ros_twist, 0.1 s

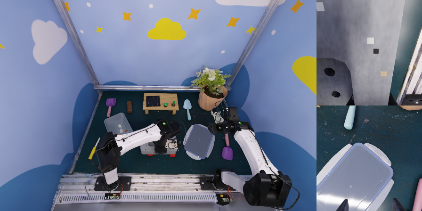R 287 -302 163, 49 8 -87, 17 -99 1, 48. L 159 38 122, -1 5 -100, -100 -2 1, 28. Camera -121 65 880, 63 -2 -78, -1 -100 2

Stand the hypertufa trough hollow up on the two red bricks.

right_twist: {linear: {x: 0.000, y: 0.000, z: 0.000}, angular: {x: 0.00, y: 0.00, z: 0.00}}
right_gripper: {position: 0.048}
left_twist: {linear: {x: -0.008, y: -0.016, z: -0.023}, angular: {x: -0.01, y: 0.00, z: -0.05}}
left_gripper: {position: 0.000}
